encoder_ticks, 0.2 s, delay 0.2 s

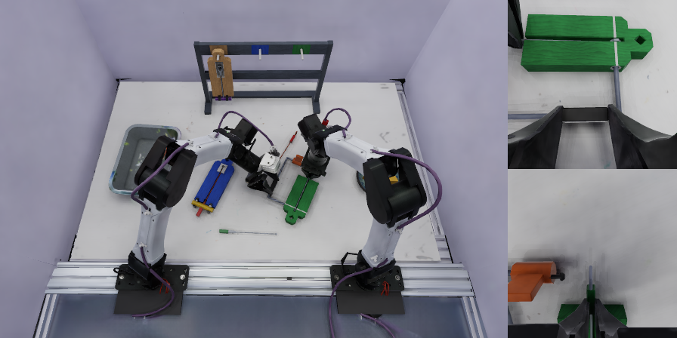R joints 23 105 68 -40 11 47, 321 -168 25, 25 -9 -96, -42 -90 -2, 7. L joints -33 123 80 -31 61 69, 277 -46 37, -38 -81 -45, -91 41 4, 48. Camera -148 8 966, 46 1 -89, 0 -100 -1
2312,3246,2822,1587,2172,2585,7,1668,3442,2964,1699,2743,2836,48

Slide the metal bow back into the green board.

2311,3246,2822,1587,2170,2582,0,1653,3453,2978,1701,2744,2839,5
